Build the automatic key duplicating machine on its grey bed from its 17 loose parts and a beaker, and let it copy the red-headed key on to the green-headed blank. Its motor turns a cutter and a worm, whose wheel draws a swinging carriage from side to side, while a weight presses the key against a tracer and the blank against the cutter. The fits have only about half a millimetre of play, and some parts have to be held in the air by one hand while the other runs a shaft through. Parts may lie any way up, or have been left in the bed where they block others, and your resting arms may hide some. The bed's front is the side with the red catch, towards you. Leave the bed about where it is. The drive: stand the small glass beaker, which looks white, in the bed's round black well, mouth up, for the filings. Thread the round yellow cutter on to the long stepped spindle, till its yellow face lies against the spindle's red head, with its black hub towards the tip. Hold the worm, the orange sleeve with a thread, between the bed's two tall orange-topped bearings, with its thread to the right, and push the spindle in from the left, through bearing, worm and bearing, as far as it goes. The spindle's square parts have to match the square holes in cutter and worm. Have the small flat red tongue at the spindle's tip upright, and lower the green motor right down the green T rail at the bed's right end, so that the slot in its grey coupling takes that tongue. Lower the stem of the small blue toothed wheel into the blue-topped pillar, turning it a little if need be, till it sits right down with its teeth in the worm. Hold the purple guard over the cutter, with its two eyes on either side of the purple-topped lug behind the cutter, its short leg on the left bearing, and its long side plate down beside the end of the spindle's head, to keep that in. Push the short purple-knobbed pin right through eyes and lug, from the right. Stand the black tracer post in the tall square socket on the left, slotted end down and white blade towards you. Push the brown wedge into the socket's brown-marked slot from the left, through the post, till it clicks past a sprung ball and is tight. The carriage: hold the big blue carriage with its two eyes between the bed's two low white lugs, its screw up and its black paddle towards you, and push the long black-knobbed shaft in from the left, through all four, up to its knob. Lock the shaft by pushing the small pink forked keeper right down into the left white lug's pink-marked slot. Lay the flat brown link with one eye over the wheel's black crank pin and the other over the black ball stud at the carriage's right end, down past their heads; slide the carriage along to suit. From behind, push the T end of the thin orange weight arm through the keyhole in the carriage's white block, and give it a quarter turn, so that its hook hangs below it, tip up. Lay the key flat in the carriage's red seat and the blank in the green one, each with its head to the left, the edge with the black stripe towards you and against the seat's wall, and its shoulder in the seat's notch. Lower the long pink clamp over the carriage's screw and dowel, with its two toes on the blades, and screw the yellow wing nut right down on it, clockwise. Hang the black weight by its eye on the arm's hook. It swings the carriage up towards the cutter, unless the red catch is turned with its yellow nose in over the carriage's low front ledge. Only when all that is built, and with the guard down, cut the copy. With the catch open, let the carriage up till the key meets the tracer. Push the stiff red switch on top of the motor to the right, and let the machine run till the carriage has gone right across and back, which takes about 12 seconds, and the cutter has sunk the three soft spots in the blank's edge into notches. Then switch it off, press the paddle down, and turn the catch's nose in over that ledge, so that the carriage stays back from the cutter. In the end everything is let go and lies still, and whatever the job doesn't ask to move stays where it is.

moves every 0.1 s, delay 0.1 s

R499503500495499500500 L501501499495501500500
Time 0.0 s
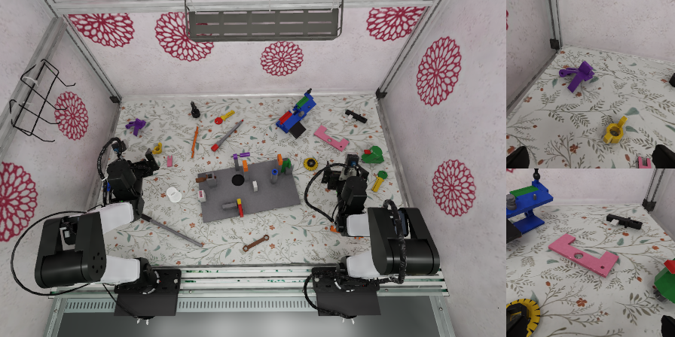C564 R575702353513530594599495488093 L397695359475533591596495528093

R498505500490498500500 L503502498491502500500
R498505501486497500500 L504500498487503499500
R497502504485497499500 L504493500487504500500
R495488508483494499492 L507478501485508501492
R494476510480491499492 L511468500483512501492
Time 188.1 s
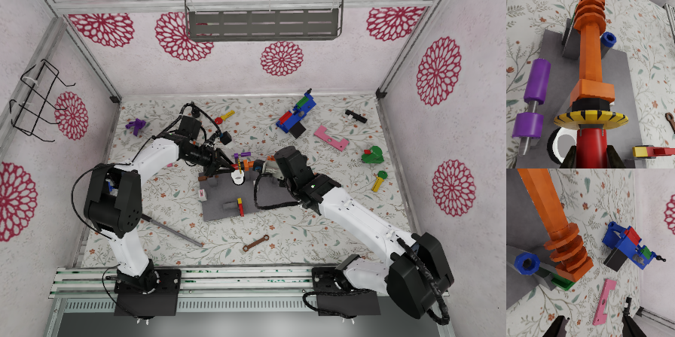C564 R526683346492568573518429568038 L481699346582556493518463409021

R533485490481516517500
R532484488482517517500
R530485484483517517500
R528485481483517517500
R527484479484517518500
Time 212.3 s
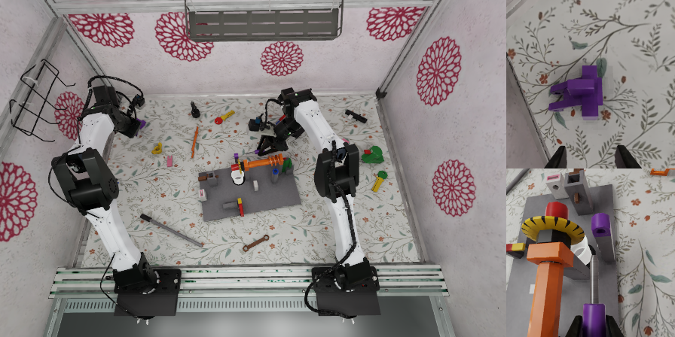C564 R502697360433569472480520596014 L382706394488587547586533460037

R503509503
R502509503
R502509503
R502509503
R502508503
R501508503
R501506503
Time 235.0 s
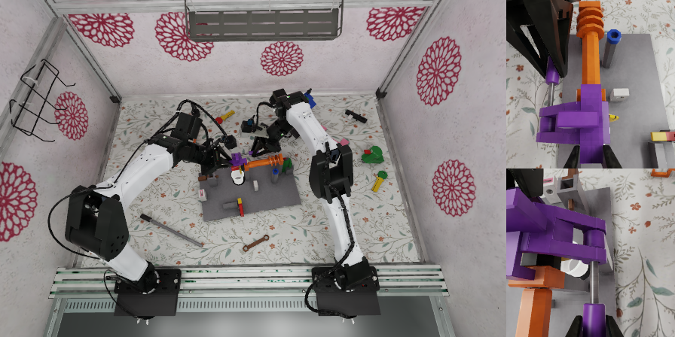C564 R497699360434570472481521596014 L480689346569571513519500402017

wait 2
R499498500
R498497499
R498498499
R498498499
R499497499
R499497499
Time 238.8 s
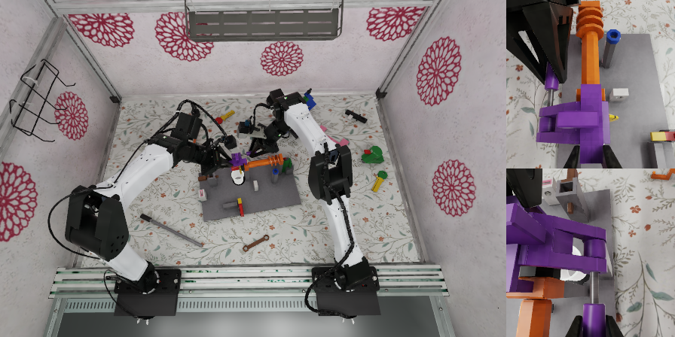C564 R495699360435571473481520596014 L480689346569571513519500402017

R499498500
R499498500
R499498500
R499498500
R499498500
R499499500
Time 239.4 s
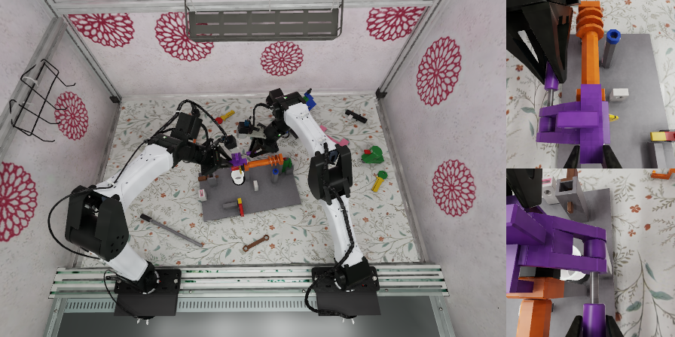C564 R495699360436572473481519596014 L480689346569571513519500402017

R499499499
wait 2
R499499500
hold
R496499499
R494499498500500501490
R494499498
R494499499
R494499499
R494499499
R494499499
R494499499
R494499499
R494499499
R495499499
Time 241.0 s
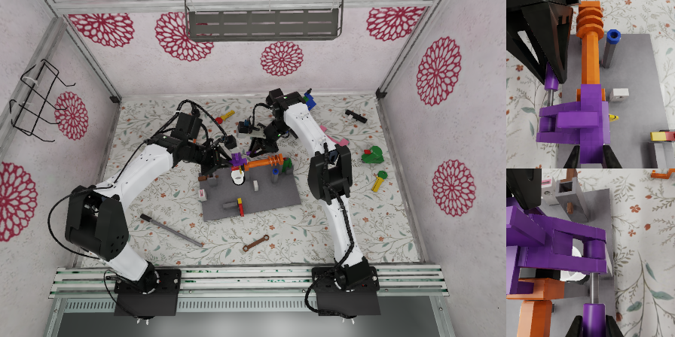C564 R494699360436572473481520596014 L480689346569571513519500402017

R496499499
R498499499
hold
hold
hold
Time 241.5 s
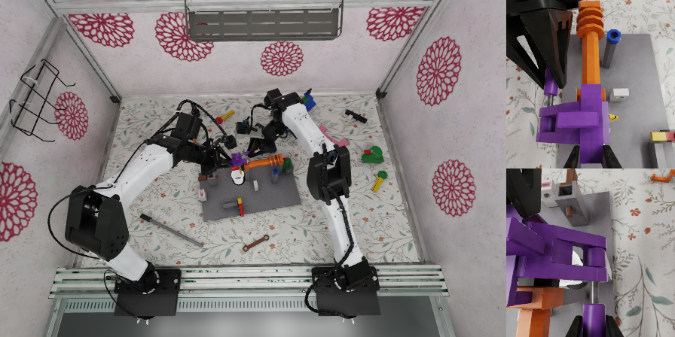C564 R493699360436572473481519596014 L480689346569571513519500402017

hold
hold
hold
hold
R502499500
R502499500
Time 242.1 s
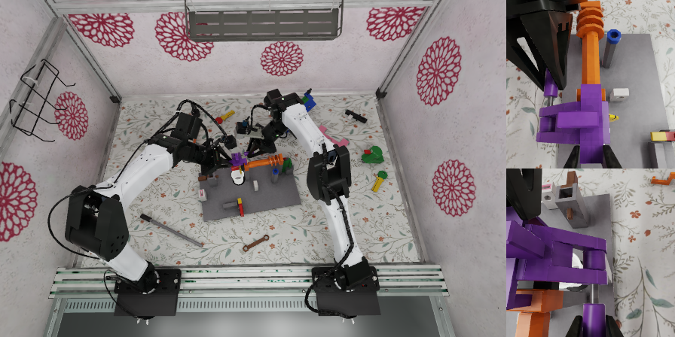C564 R493699360435571473480519596014 L480689346569571513519500402017

R502498500
R502498501500501501490
R502498500
R502498500
R504497501
R504497501
R504497501
R504497501
R504497501
R504498501
R504498501
R504498501
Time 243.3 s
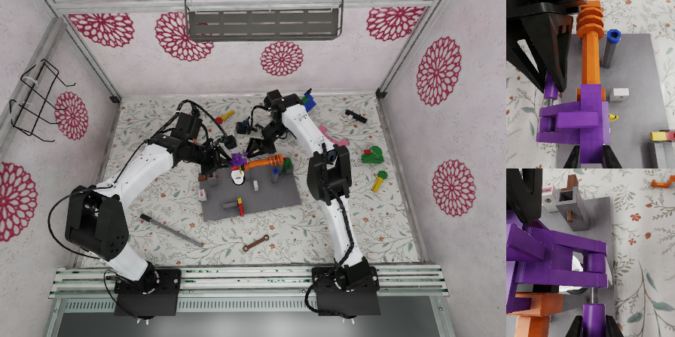C564 R492699359433569472480519596014 L480689346569571513519500402017

R504498501
R503498501
R503498500
R502498500
R502498500
R502498499
R502498499
R501498499
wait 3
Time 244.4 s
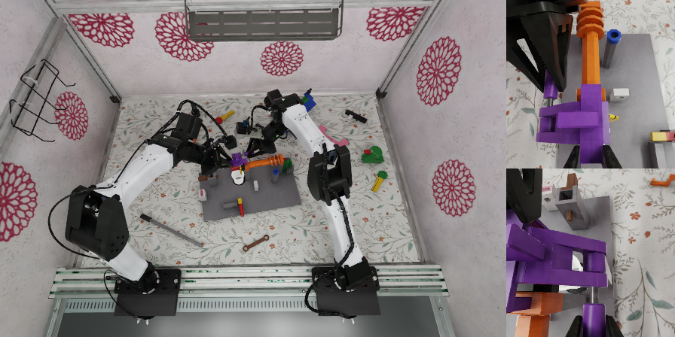C564 R492699359434570473481519596014 L480689346569571513519500402017

R498499499
R497498499
R497498499
R497498499
R496498499
R494498498
R494498498
R494499498
R494499498
R494499498
R494499499
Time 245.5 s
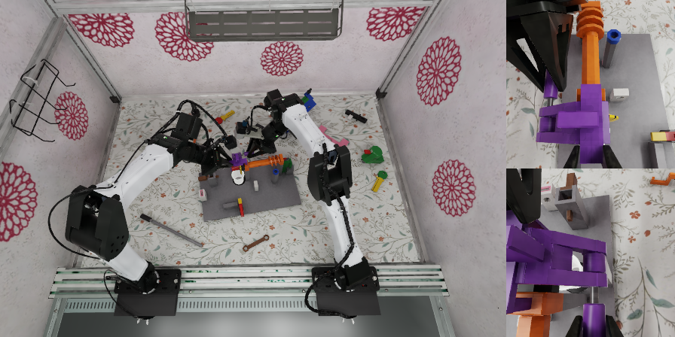C564 R493699359434570473481519596014 L480689346569571513519500402017

R494499499
R494499499
R494499499
R495499499
R495499499
R495499499
R495499499
R495499499
R495499499
R495499499
R496499499
R496499499
R496499500
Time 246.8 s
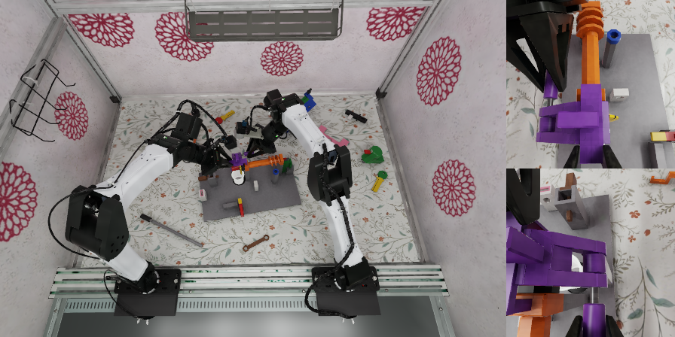C564 R492699359435571473482520596014 L480689346569571513519500402017

R496499499
R497499500
R498499500
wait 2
R498499498499500502490
R497498496
R496498498
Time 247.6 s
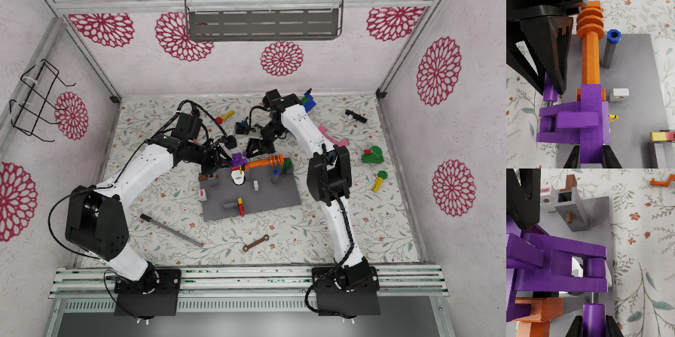C564 R492699359434571474481519596014 L480689346569571513519500402017

R495498501
R495498499
R495498499
R495498499
R495499499
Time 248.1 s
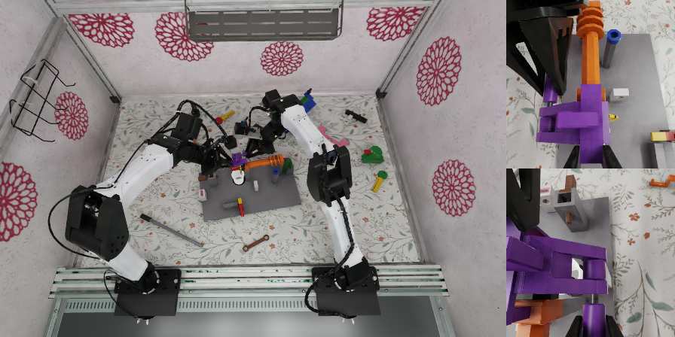C564 R491699359434571474482518597014 L480689346569571513519500402017

R495498499
R495498499
R495498499
R495498499
R495498499
R495499499
R495498499
R495498499
R495499499
R495498499
R495499499
R493499498
R491498497
R491498498
R492498498
R492498498
R492499498
R492498498
R492499498
R492498498
R492498498
R492498498
R492499498
R492498498
R492499498
R492498498
R494499499
R497500501500500503490
R497498499499500503490
R498497497498500503490
R497498500499500503490
R496499503500500503490
R496499503500500503490
R496498501499500503490
R497498500499500503490
R497498500499500503490
R497498500499500503490
R497498500499500503490
R497498500499500503490
R497498500499500503490
R497498500499500503490
R497498500499500503490
R497498500499500503490
R497498500499500503490
R497498500499500503490
R497498500499500503490
R497498500499500503490
R497498500499500503490
R497499500499500504490
R496500499499500504490
R497499498498500504490
R498497496497500503490
R497496498498500504490
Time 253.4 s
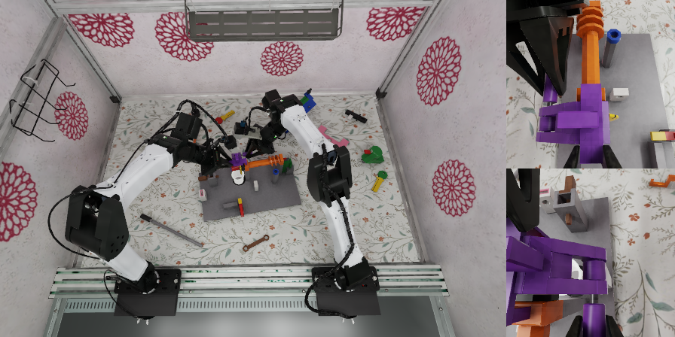C564 R491699359434571474482519597014 L480689346569571513519500402017

R497495500498500504490
R496497502499500504490
R495498504499500504490
R495499502499500504490
R494501500499500504490
R494499499499500504490
R495498498498500504490
R495498498498500504490
R495498498498500504490
R495498498498500504490
R495499498498500504490
R495498498498500504490
R495498498498500504490
R495498498498500504490
R495498498498500504490
R495498498498500504490
R495498498498500504490
R495499498498500504490
R495498498498500504490
R495498498498500504490
R496500499498500504490
R497502500498500505490
R496501497498500504490
R496500493497500504490
R496498493497500504490
R497496493496500504490
R497495497496500504490
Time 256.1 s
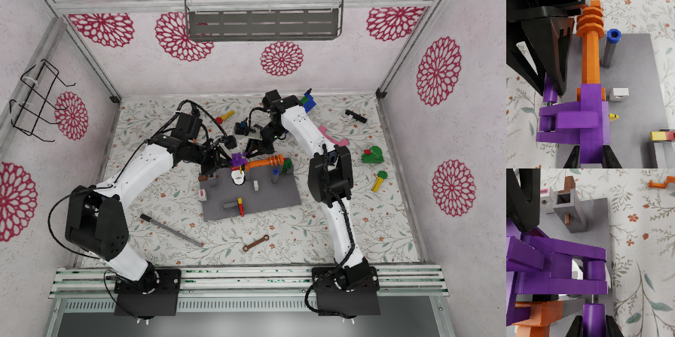C564 R491699359434571475482517597014 L480689346569571513519500402017

R497495500496500504490
R496496502497500504490
R496497505498500504490
R496499505498500505490
R496501505499500505490
R496501502498500505490
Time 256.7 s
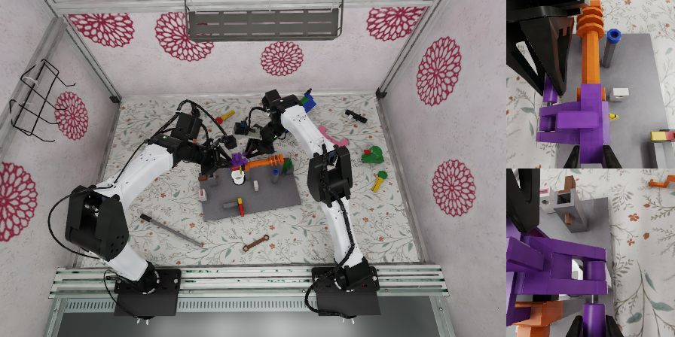C564 R491698359434571475482518597014 L480689346569571513519500402017

R496502499497500504490
R496502496497500504490
R495500497497500504490
R495498498497500504490
R495498498497500504490
R495498498497500504490
R495498498497500504490
R495498498497500504490
R495498498497500504490
R495499498497500504490
R495499498497500504490
R495498498497500504490
R495499498497500504490
R495498498497500504490
R495498498497500504490
R495499498497500504490
R495498498497500504490
R498498499497500504490
R501499500497500505490
R503499500497500505490
R503499500497500505490
R503498500497500505490
R503499500497500505490
R503498500497500505490
R502499500497500505490
R502499500497500505490
R502499500497500505490
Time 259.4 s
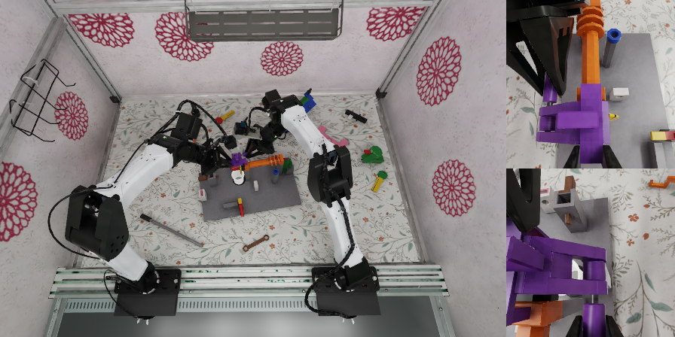C564 R491698359434571475482517597014 L480689346569571513519500402017

R502498500497501505490
R502498500496501504490
R502498499496501504490
R501498499496501503490
R501498499496501503490
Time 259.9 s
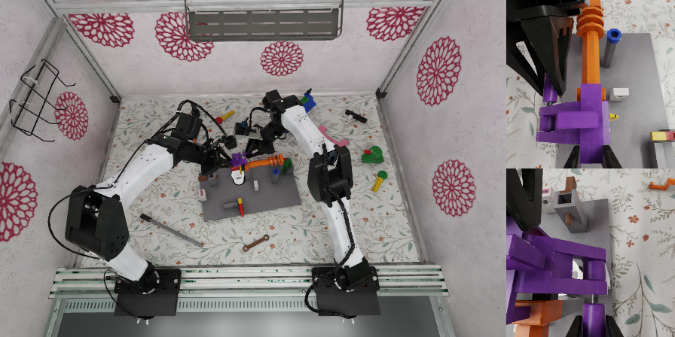C564 R491698359434570475481517597014 L480689346569571513519500402017

R499498498496501503490
R499498498496501503490 L500500500500500499518
R499498498496501503490 L500500501500500499518
R498498498497500503490 L499500500500500499516
R497499500498500503490 L500499496
R496499500499500503490 L500499496
R495499500499500503490 L500499496
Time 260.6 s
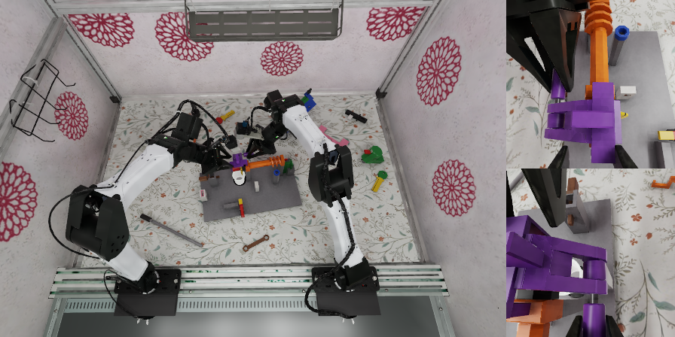C564 R492698358433569473482519596014 L480690347568571515519502402033

R495499500499500503490 L495495493497501499500
R496499501500500503490 L491493491497502500500
R496498501500500503490 L489490489496502500500
R496498501 L492489490497503500500
R496498501 L493480493500502498500
R497498501 L493472496503502497500
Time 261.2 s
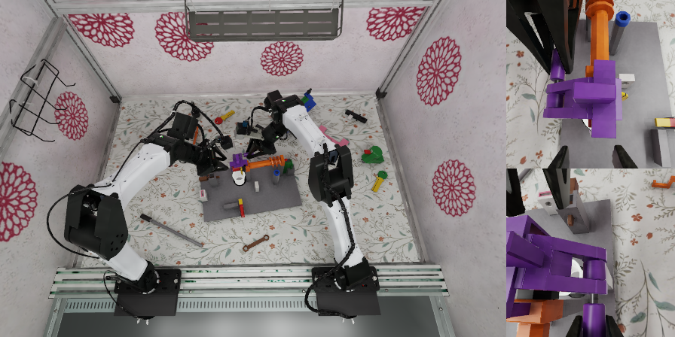C564 R492698358433569473482520596014 L476691346567574513521498402033

R497498501 L496471497504502496500
R497498501 L500471496504503496500
R496498501 L505474494503504496500
R496498501 L506477494502504496500
R497498501 L506478494502503496500
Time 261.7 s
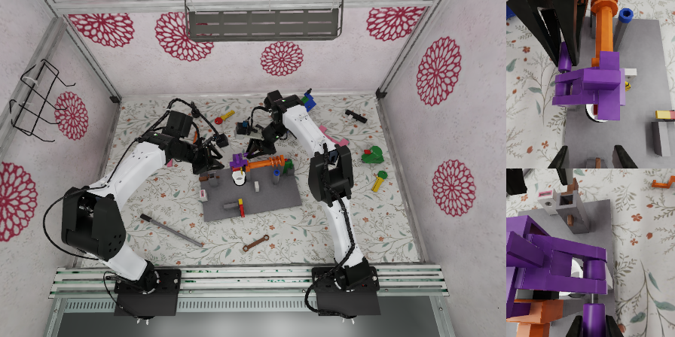C564 R492698358433569473482520596014 L473690347566574514522499402033

R497497501 L506479494502503496500
R497497501 L506481494502503496500
R497497501 L505486496502503497500
R497497501 L503494497
R497497501 L501500498
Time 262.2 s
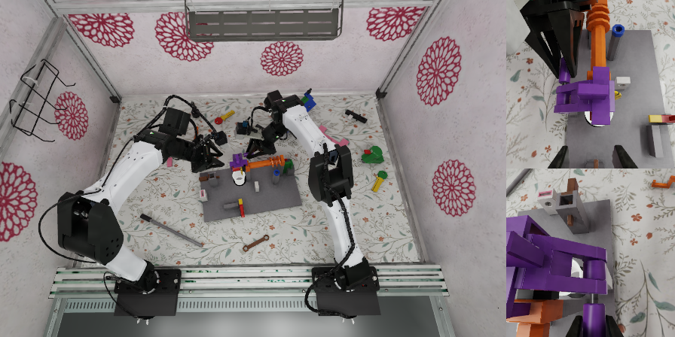C564 R492698358433569473482520596014 L474684346569571514520501402033

R497497500 L500503499
R497497500 L500502500
R497497500 L500502500
R497497501 L500502500
R497497501 L500502500
R497497500 L500502501
R497497500 L499502501
R497497500 L499502501
R497497501 L500502500
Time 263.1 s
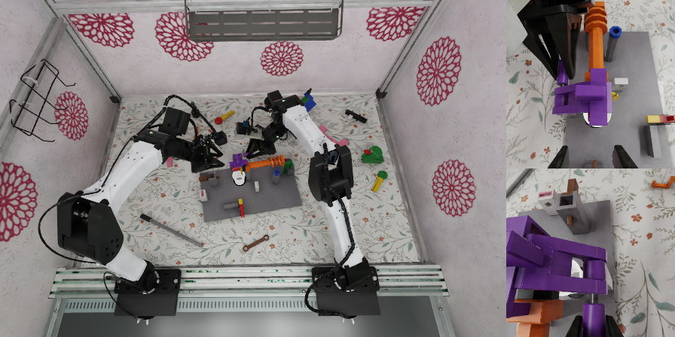C564 R492699358433569473482520596014 L474684346569571514519500402033

R498497501 L500502500
R496498500 L500502500
R495499499 L499502501
R494500498 L500502500
R493499497
R493499497 L500502500
R493499497 L499502501
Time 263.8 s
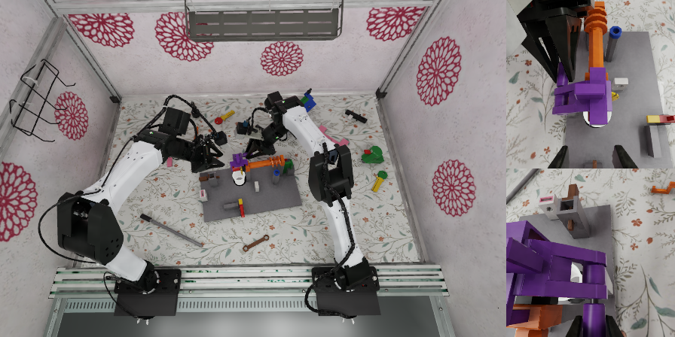C564 R491699358430566472481520596014 L474684346569571514519500402033

R494499497 L499502501
R495499497 L500502500
R496499497 L500502500
R496499497 L500502500
R496499497
R497499497
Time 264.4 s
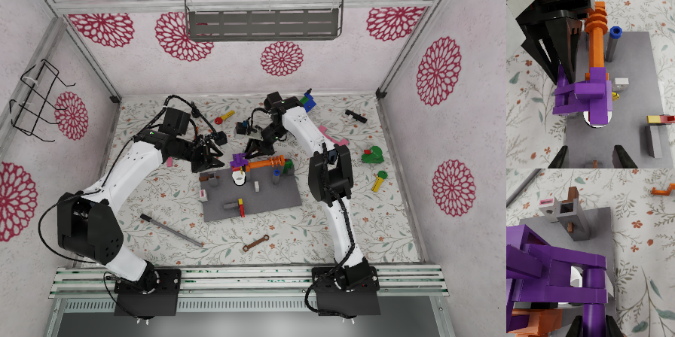C564 R491699358430566472482521596014 L474684346569571514519501402033

R497499497
R497499498502499498490
R497499498502499498490
R498499498502499498490
R499499498
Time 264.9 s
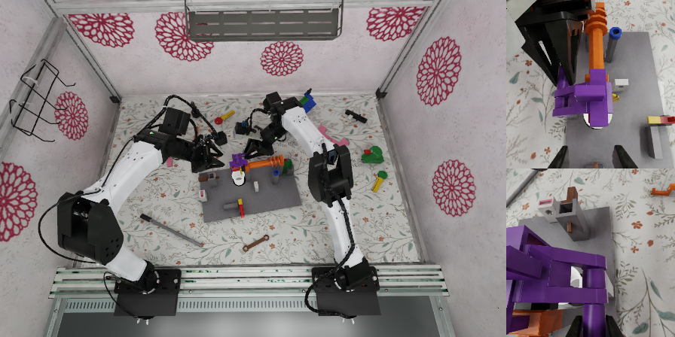C564 R490699358430566473482521596014 L474684346569571514519501402033

hold
R502499499
R502499500
R502499500
R502499500
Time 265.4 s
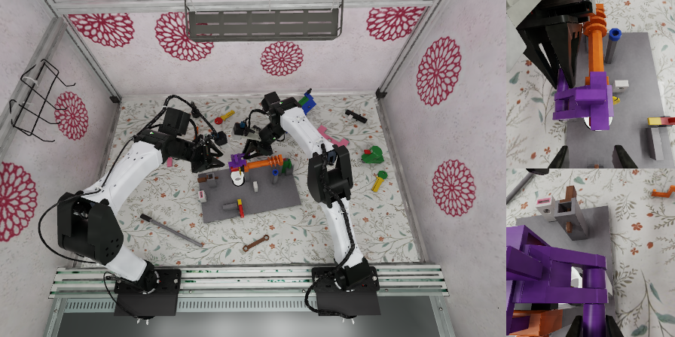C564 R489699358431567473481519596014 L474684346569571514519501402033

R502499500
hold
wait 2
R502500500500500500518 L486496497496495502500
R502500500500500500518 L472491495491490504500
R502500500500500500515 L462484493489485504500
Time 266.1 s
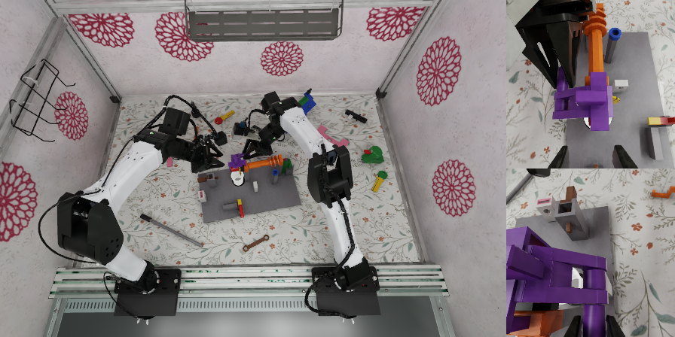C564 R488697357430566473481518596023 L473684345569571513520499402033

R508514504499501496500 L455475494490481504500
R508524505497501495500 L463470495495484503500
R509527505497501494500 L465466493496483503500
R508527505497501494500 L463469490494481504500
R507525504497501494500 L469475491495484503500
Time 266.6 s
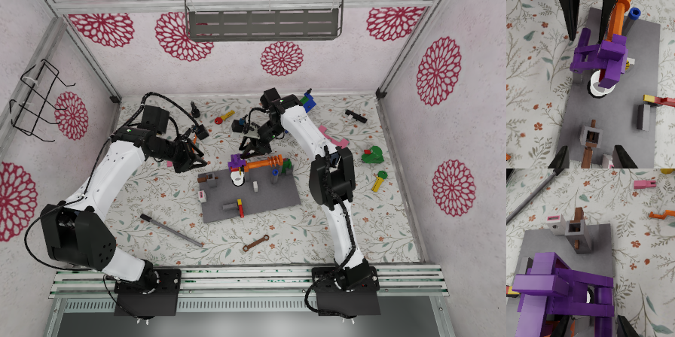C564 R487692357428564474479516597031 L458680344562576518540489409033

R506522503498501494500 L467475489494482503500
R505513502499501496500 L465475486493481503500
R503502502 L471477489495484503500
R511491499499500498500 L469475486495482503500
R520484497497499498500 L468476483494481503500
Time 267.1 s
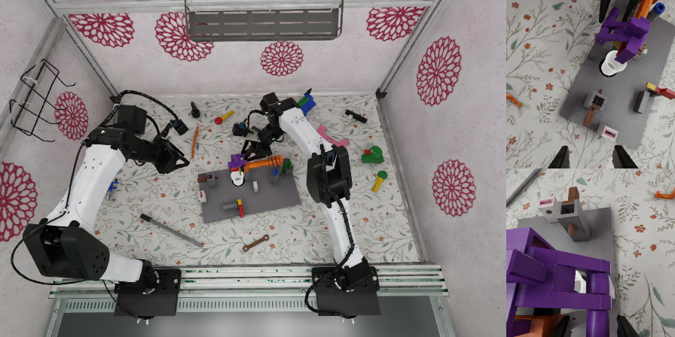C564 R489699357431567472480520596031 L446675342554581524560483422034

R528475502 L462475478493477503500
R532472506499499499500 L459474476492475504500
R538477505502499496500 L465476475493477503500
R542483501504499492500 L469479475493479503500
R541486499506498491500 L474483476493481502500
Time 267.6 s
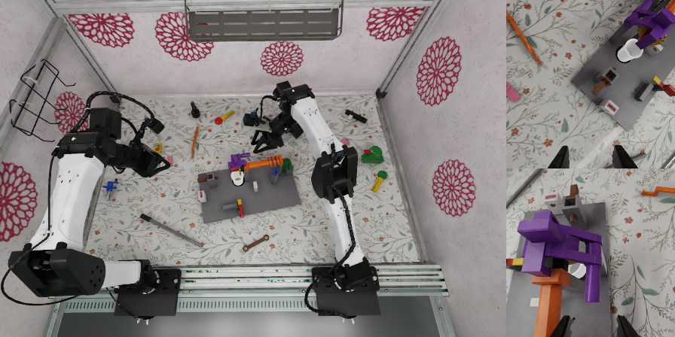C564 R499690361432569474481517597031 L433669335544585530579479443034

R543484496508498488508 L476483476494481502500
R545478493511498486508 L476483476495481502500
R543474489511498485500 L478483477496483503500
R545475485510498483505 L480483479497484503500
R546481485509499480505 L482484480497485502500
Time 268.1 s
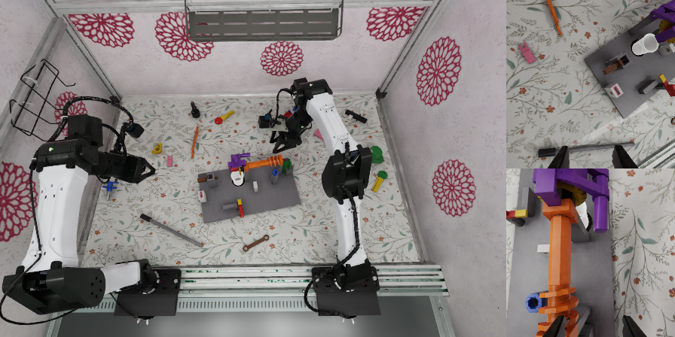C564 R515689361445581480482512598039 L424666329536588532590476464034

R538489485506499483500 L486486484498489502500
R541493486505499481505 L488486485499491502500
R544494487506499479505 L490486487500492502500
R536492490506499483500 L492487489501494502500
R539490490507500482505 L495488491501496502500
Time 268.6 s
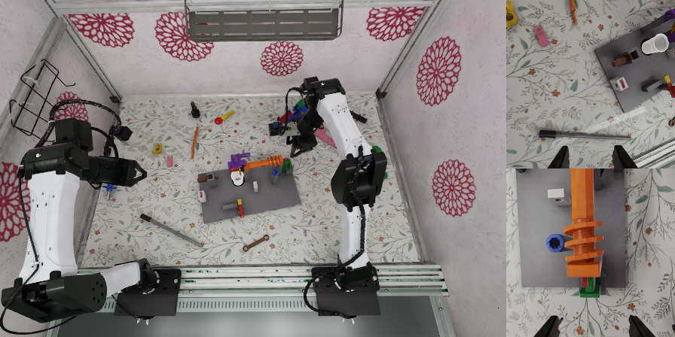C564 R529688357465592484483510598047 L420664325531589533594476476034

R543490492508499480505 L497490493502497501500
R549492491508499476507 L497490494
R553492495510499474500 L498490494
R553491497510499473506 L498491495
R554491499510499472500 L499492496
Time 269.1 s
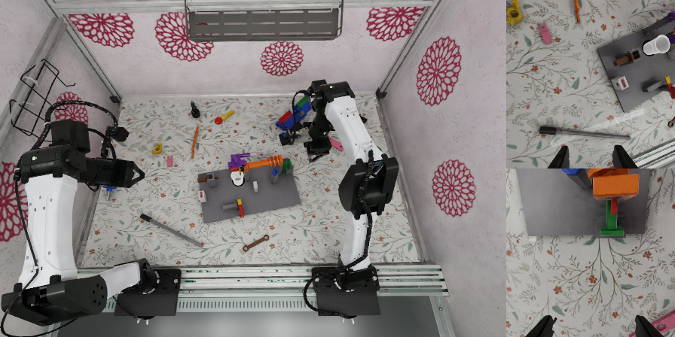C564 R544688354491599489484509598057 L419663324530589534595477478034

R554490502510499472500 L498495497
R554490503510499472500 L499498499
R554488507511499472500
R554487509511499472500
R554486514512499472500
